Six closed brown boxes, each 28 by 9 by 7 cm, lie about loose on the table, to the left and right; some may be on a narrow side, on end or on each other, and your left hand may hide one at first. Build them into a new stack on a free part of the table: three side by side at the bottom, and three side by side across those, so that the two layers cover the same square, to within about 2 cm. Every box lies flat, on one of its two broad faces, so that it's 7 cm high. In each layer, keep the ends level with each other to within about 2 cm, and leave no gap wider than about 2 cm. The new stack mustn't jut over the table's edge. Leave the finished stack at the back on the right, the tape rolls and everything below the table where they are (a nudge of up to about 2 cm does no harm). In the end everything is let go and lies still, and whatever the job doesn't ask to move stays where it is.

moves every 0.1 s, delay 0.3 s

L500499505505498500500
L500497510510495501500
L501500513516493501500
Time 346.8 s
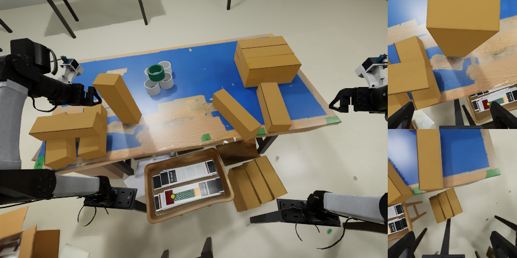C558 R619606335504588547600499493095 L398608350504589546600499493095

L502500516521491501500
L503502517525489501500
L503502520527488501500
L503503523529488501500
L502502524530487501500
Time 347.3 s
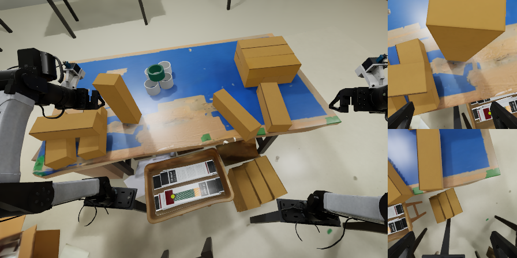C558 R619606335504588547600499493095 L400614351500582558600500500095

L502502525530487500500
L503500526530487500500
L500491523525489500500
L499489522521491499500
L499487520519492499500
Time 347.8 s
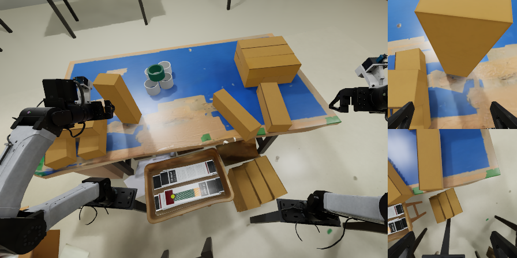C558 R619606335504588547600499493095 L403623354492567574600502510095

L501493516516494499500
L502494512513495499500
L501492511511496499500
L501491510509497500500
L501494509506498500500
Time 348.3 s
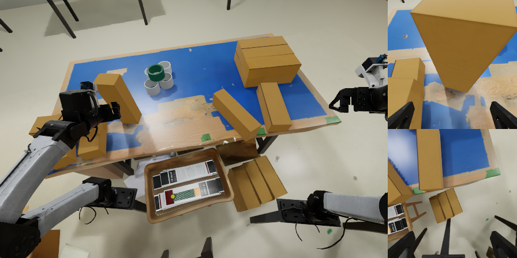C558 R619606335504588547600499493095 L404626359486556582599501516095

L501498509505499500500
L502502509503499500500
L502501507503499500500
L501497506503499500500
L500494504504499499500
